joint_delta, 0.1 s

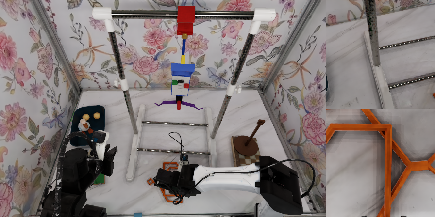R joints 73 101 64 -49 19 78, 145 -17 53, 34 -3 -94, -10 -99 -1, 30. L joints -10 25 40 -41 9 4, 207 243 256, 85 -31 -43, -34 -94 0, 26. Camera -129 59 887, 64 0 -77, -1 -100 0

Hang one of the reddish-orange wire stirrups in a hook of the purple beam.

R493509474532499492499 L500501500500500500499
